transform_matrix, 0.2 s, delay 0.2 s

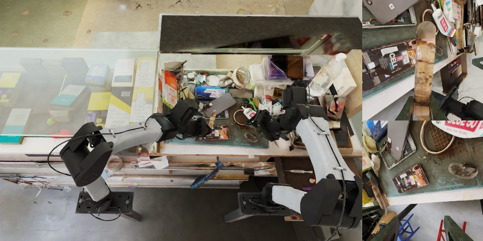R 251 -252 147, 27 44 -86, -38 -77 -51, 59. L 252 -81 117, 20 -72 -67, -19 -70 69, 21. Camera -118 25 887, 47 0 -88, 1 -100 1
right matrix: 0.887 -0.376 0.267 0.251 -0.460 -0.773 0.437 -0.252 0.042 -0.511 -0.859 0.147; gripper: 0.059
left matrix: 0.963 -0.186 0.196 0.252 0.011 -0.697 -0.717 -0.081 0.270 0.692 -0.669 0.117; gripper: 0.021

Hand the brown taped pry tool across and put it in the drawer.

right matrix: 0.963 -0.197 0.186 0.297 -0.271 -0.686 0.675 -0.153 -0.005 -0.700 -0.714 0.159; gripper: 0.060
left matrix: 0.963 -0.186 0.195 0.251 0.011 -0.698 -0.716 -0.081 0.270 0.692 -0.670 0.116; gripper: 0.010
